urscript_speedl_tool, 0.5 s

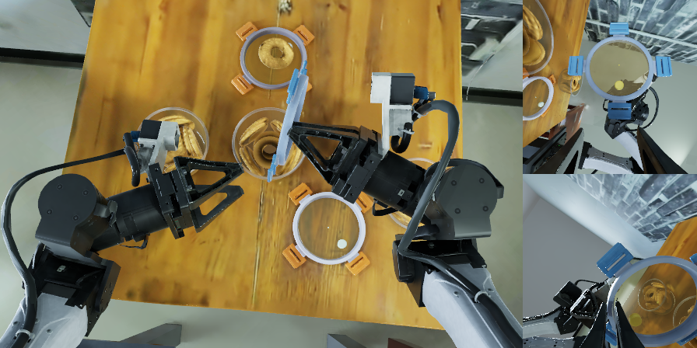R 49 529 173, -88 -6 46, 22 82 53, 8. L -33 572 123, 94 8 34, 2 -98 20, 57. Camera 782, 1 97 23, 100 -1 0

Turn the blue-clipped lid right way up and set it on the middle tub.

speedl(in_tool([-0.001, -0.001, 0.000, -0.01, -0.01, 0.00]), a=5) # right
rq_move(255) # right
speedl(in_tool([0.000, 0.001, 0.000, 0.00, 0.01, 0.00]), a=5) # left
rq_move(99) # left
